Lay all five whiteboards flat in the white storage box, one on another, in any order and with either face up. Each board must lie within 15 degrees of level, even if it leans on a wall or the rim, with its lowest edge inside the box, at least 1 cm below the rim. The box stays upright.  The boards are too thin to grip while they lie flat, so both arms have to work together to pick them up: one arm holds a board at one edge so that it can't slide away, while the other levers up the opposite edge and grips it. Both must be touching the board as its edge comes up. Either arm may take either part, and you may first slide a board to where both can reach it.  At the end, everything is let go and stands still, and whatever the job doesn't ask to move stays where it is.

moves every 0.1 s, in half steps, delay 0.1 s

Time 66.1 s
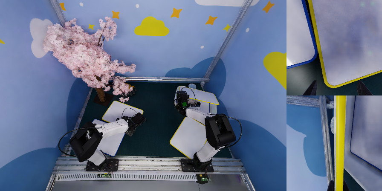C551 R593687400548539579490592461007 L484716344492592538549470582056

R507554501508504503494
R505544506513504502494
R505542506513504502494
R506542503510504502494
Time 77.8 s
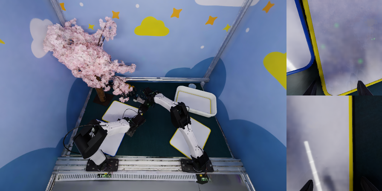C551 R499721384443582495535530589063 L485721345492592538550471582056

R492492437487498505500 L522474525511502494500
R500500500500500500500 L500500500500500500500
R500500500 L500500500
hold
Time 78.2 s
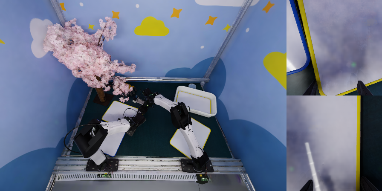C551 R497721383441581494532530590063 L485721346492592538550471582056

R503502494
R504502495
R504502495
R511500492496502493500 L501496502
R521500489492504489500 L499494503504498498500
R512500476490500489500 L506490511505496497500
R506500463487498493500 L510486520507496496500
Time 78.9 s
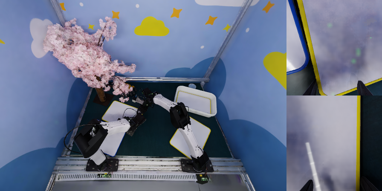C551 R497721383441581494532530590063 L485721346493592538550471582056

R507498449486500494500 L516480521509500495500
R509494435482502496500 L523476522512502494500
R524492424482510496500 L526476516512508494500
R536490418479518495500 L532476510512514494500
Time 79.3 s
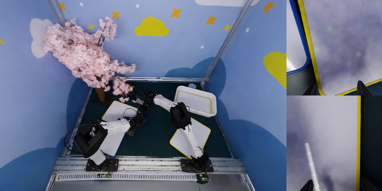C551 R497721382440580496532529590063 L484721345492592537550471582056

R547490412478524493500 L539474509513520491500
R549490416477528494500 L544472511516524487500
R548490419478530496500 L548472513517526484500
R549488420478532498500 L550470514518526484500
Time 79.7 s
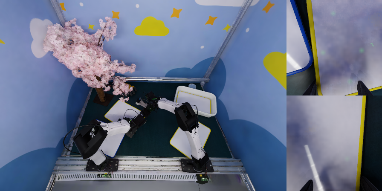C551 R505721375441581503544529585063 L485722341492593535558476577056

R546488424481532499500 L556470516518528482500
R547488426481534499500 L558470520518528482500
R543488430482534500500 L559470521518528479500
R542488433482534500500 L561470522517528477500
